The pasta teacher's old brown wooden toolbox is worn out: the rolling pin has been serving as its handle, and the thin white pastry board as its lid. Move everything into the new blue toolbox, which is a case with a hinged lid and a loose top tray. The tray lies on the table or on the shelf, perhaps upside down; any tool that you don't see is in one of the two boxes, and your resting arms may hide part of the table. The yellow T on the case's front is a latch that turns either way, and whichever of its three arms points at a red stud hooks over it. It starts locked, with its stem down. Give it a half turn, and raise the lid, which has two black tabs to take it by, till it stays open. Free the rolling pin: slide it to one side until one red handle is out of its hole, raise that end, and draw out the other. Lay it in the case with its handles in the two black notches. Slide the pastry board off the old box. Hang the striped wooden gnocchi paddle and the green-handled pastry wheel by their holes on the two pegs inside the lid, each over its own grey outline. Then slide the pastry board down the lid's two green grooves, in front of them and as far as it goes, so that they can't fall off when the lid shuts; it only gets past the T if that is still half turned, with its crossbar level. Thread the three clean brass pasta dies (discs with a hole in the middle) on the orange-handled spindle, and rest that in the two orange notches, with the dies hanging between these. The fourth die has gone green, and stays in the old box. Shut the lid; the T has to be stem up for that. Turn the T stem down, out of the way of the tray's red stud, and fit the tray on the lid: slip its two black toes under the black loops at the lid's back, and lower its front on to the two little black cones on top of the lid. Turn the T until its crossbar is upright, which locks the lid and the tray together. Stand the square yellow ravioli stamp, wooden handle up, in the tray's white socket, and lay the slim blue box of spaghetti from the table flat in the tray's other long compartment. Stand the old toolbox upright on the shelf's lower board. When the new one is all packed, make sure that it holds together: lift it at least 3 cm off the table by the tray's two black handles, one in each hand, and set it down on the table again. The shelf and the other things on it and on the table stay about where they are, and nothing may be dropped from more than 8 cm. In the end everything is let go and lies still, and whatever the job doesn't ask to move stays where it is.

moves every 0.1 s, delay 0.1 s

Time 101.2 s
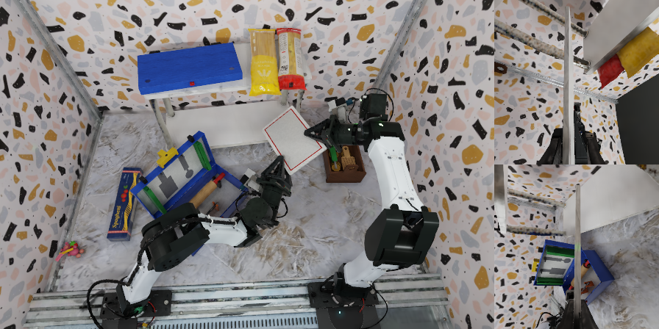C557 R544666385422548539554584503005 L529674370530477593447415496024

L503503499
L503503499
L503502499
L502502499
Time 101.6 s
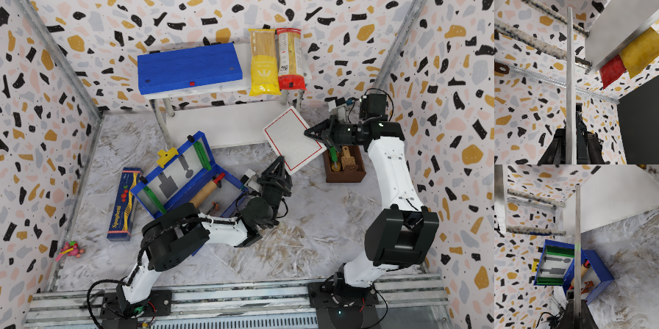C557 R544666385422549539554584503005 L529675370530478593448415497024

L502501499
hold
hold
hold
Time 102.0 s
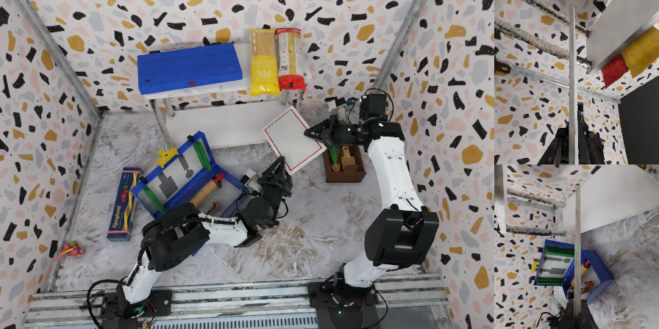C557 R544666385422549539554584503005 L529676370531478593448414497024

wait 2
L500500500501500500476
L500500500501500500476
L500499500501500500492
hold
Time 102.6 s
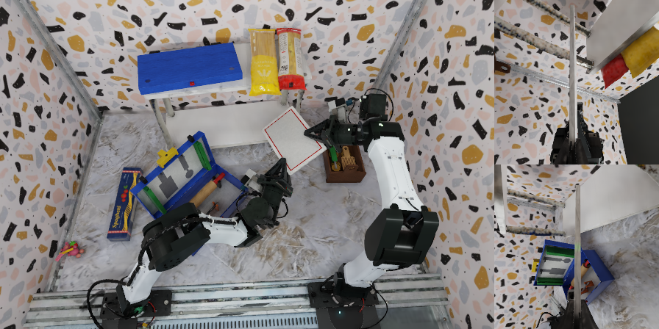C557 R544666386422549539554584502005 L529676370531478593448415497005

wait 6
R503498497499499500531
R505497494499499500531 L499499500
R507496492499499500522
R508493492 L498498500
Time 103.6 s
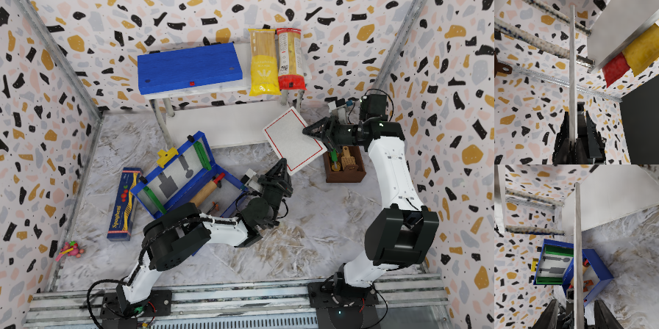C557 R545667385422550538554584501034 L530676370532478592450413496005

R508489491 L498497499
R508487490 L498498500
R509486489 L498498500
R509486489 L498498500
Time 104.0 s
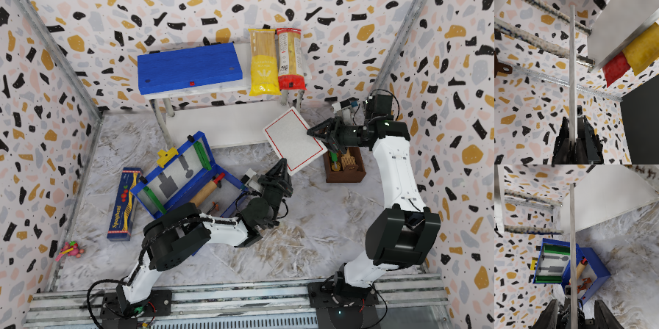C557 R548666384422550539554584501034 L530676370532478592450413496005

R511487490501497499500 L499498499
R513489493502497498500 L500498499500500500496
R516493496502497496500 L494495493502502506496
R518497498501498496500 L488492487504504512496
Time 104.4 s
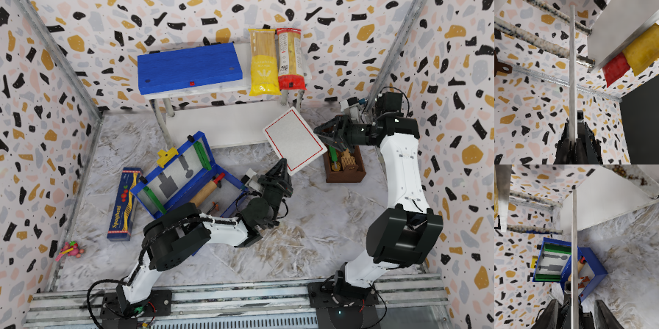C557 R553663383424551540556582503034 L530677370532478592450413497005

R518501501500498494500 L478485480507506519496
R519503503501499492500 L471472477509507521496
R518508506500499489500 L468467477511508522496
R518513508500500487500 L468471479510508523496
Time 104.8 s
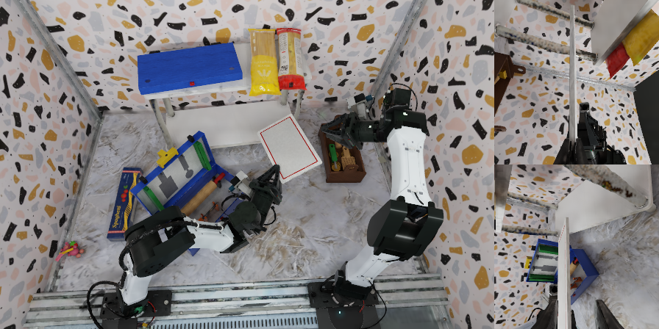C557 R557663385426553540560580505034 L523675363541482589466406497005

R518515509499500486500 L473480483509507523496
R518517509499501486500 L478488485507506522496
R518517508498501486500 L481492488506506520496
R518518508498501486500 L483494489505505519496
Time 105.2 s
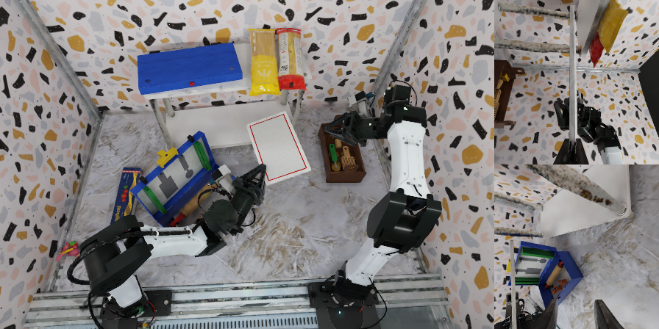C557 R562668389432561540569573506034 L513667358550484585482402492005

R517518508498501485500 L483494491505505518496
R517518507498501485500 L483493491505505517496
R516518506498500485500 L482494491505505517496
R516517507498500485500 L482495491505505517496
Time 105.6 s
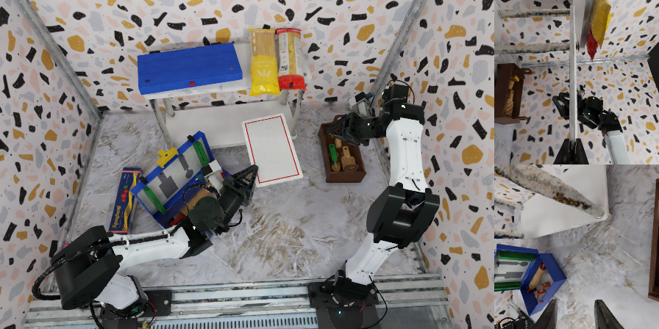C557 R566674392440570540577564504034 L508663355556488582496401489005

R515518508498500486500 L482495492505506517496
R514518508498500486500 L482496492505506517496
R513518507498500485500 L482497492505506518496
R513517507498499485500 L482498491505507519496
